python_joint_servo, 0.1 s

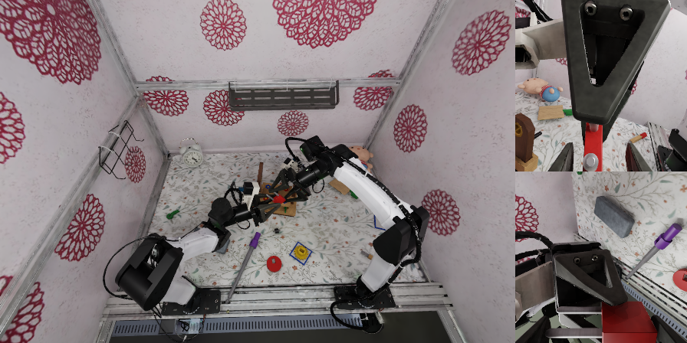R joints 28 101 104 -72 -50 35, 266 -12 289, -16 78 -61, -3 -62 -78, 73. L joints -34 83 30 61 41 -20, 253 3 266, 25 -96 11, -95 -22 24, 40. Camera -133 65 891, 64 -1 -77, -3 -100 -1
right.servo_j([0.495, 1.762, 1.809, -1.259, -0.873, 0.619])
right.gripper.move(0.073)
left.servo_j([-0.585, 1.440, 0.522, 1.059, 0.716, -0.348])
left.gripper.move(0.040)

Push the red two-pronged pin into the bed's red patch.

right.gripper.move(0.032)
left.servo_j([-0.597, 1.469, 0.548, 1.068, 0.698, -0.333])
